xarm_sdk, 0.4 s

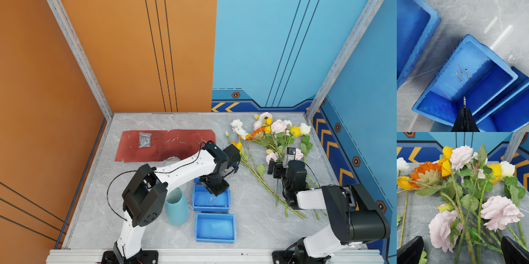R 380 -314 84, 90 -14 -41, -13 -99 6, 94. L 231 1 100, -4 -4 -100, -80 -60 5, 2. Camera -121 55 900, 63 1 -77, 0 -100 -1
right.set_servo_cartesian([379.7, -313.6, 83.5, 172.1, -65.3, 0.0])
right.set_gripper_position(850)
left.set_servo_cartesian([231.1, 1.0, 99.6, 176.9, -0.2, -52.8])
left.set_gripper_position(15)

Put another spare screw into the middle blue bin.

right.set_servo_cartesian([379.8, -313.6, 83.7, 172.1, -65.3, 0.0])
left.set_servo_cartesian([234.0, 6.4, 45.4, 179.9, 1.1, -49.5])
left.set_gripper_position(0)
